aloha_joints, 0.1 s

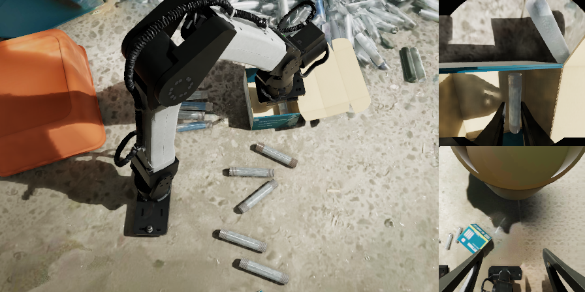R joints -12 78 97 -84 -6 -12, 277 -273 307, 44 0 -90, 1 -100 0, 94. L joints 38 103 59 -29 -5 -60, 280 466 25, 17 24 -95, 97 13 21, 24. Camera 145 1 750, -1 42 -91, 100 3 0
[0.664, 1.805, 1.024, -0.501, -0.084, -1.053, 0.26, -0.214, 1.359, 1.697, -1.463, -0.098, -0.206, 1.00]

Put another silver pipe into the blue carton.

[0.659, 1.654, 1.083, -0.714, -0.073, -0.994, 0.26, -0.214, 1.359, 1.697, -1.463, -0.098, -0.206, 1.00]
